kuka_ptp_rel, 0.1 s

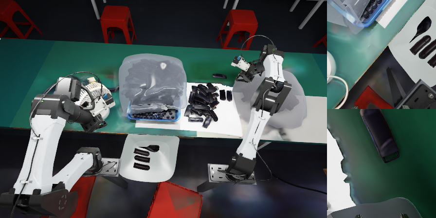R joints -18 148 139 -70 -25 -76, 532 -407 65, 29 35 -89, 86 -51 8, 36. L joints 1 49 62 -87 18 47, 137 260 212, 26 -31 -91, -75 -66 0, 41. Camera -154 9 842, 50 1 -87, 5 -100 2

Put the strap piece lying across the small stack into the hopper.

R: PTP_REL {A1 0.92, A2 0.51, A3 0.06, A4 0.95, A5 -0.55, A6 0.68}
R: GRIP(60.9)
L: GRIP(41.2)
